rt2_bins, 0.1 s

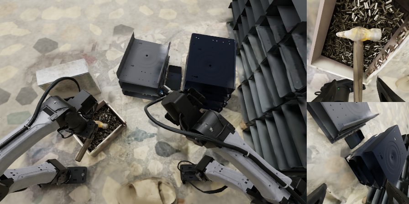R 237 -198 281, 73 -5 -68, 51 -63 59, 92. L 164 189 142, -2 1 -100, -30 -95 -1, 63. Camera -27 -81 875, 40 -2 -91, -2 -100 1

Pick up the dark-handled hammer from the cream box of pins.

0 128 128 128 128 128 128 0 128 127 122 127 127 128 83
